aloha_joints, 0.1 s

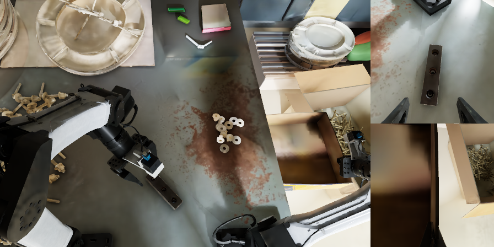R joints -67 138 81 -18 -25 -68, 247 -624 -86, 48 -5 -88, 5 -100 8, 3. L joints -20 100 58 -64 41 115, 175 46 77, -44 -54 -72, -77 63 0, 64. Camera 12 9 717, 43 -9 -90, -4 -100 9
[-0.356, 1.748, 1.005, -1.125, 0.723, 2.007, 0.67, -1.161, 2.414, 1.410, -0.307, -0.431, -1.181, 0.03]

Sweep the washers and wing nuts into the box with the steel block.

[-0.374, 1.786, 1.028, -1.169, 0.758, 2.040, 0.67, -1.141, 2.358, 1.347, -0.327, -0.458, -1.171, 0.00]
